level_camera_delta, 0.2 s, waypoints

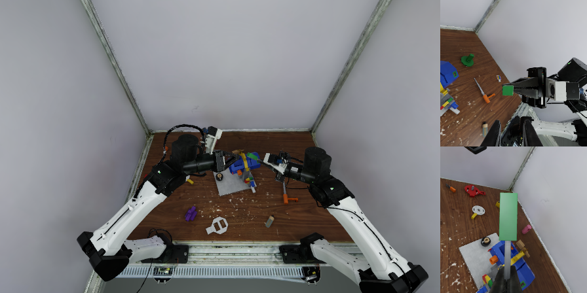R 158 569 391, -78 30 55, 39 -45 80, 5. L 38 499 365, 90 26 36, 43 -68 -59, 25. Camera 910, -1 77 64, 100 2 0

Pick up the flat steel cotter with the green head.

R500500500500500500495 L513511507500501501499
